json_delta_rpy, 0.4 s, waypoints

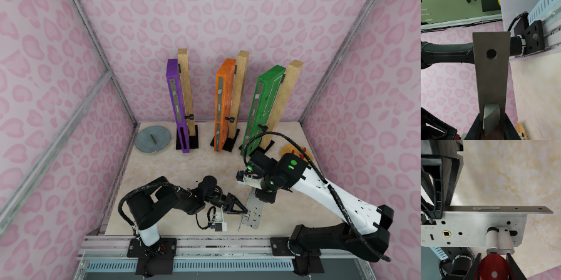R 158 -143 215, 14 4 -99, 92 -38 11, 26. L 109 -80 144, -39 -91 -9, 14 4 -99, 20. Camera -111 59 883, 63 0 -78, -1 -100 0

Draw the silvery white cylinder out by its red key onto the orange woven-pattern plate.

{"right": {"position": {"x": 0.7, "y": -4.7, "z": 3.7}, "rotation": {"roll": -2.1, "pitch": -0.8, "yaw": -0.6}, "grip": 0.00}, "left": {"position": {"x": -5.7, "y": -2.3, "z": 42.7}, "rotation": {"roll": -10.3, "pitch": -8.7, "yaw": -2.6}, "grip": 0.00}}
